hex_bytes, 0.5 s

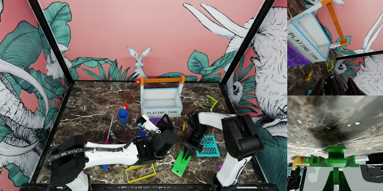R 223 830 293, -36 76 -54, 82 -1 -57, 7. L 102 640 396, 23 22 95, 37 -92 12, 37. Camera 887, 1 76 64, 100 -1 0

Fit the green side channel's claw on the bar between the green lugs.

7D55545BBACC790AA0FFF7FD7F5807800800800963
